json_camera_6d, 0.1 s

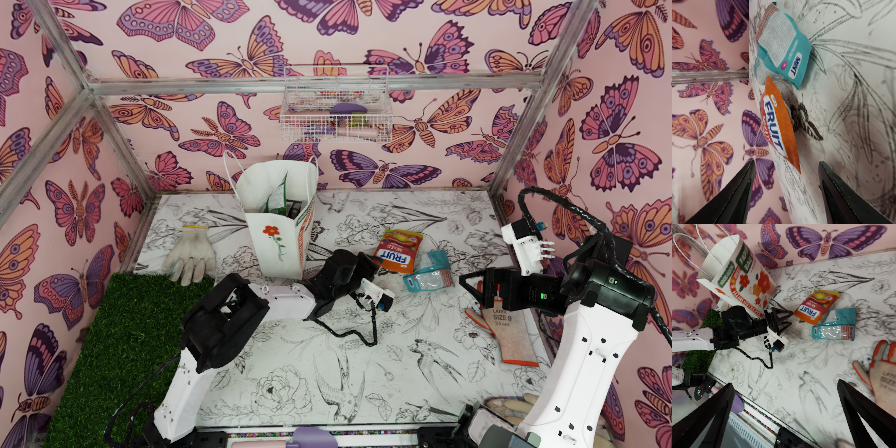R 270 101 667, -53 -7 85, 85 1 53, 94. L 103 121 975, 67 -19 72, -33 79 51, 59. Camera 898, 0 -63 -78
{"right": {"position": [0.270, 0.101, 0.667], "rotation": [0.046, -0.998, -0.048, 0.849, 0.014, 0.528], "gripper": 0.094}, "left": {"position": [0.103, 0.121, 0.975], "rotation": [0.666, 0.581, -0.467, -0.330, 0.792, 0.514], "gripper": 0.059}}

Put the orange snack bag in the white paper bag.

{"right": {"position": [0.270, 0.101, 0.667], "rotation": [0.045, -0.998, -0.049, 0.848, 0.013, 0.529], "gripper": 0.094}, "left": {"position": [0.117, 0.115, 0.990], "rotation": [0.671, 0.574, -0.469, -0.325, 0.796, 0.510], "gripper": 0.060}}
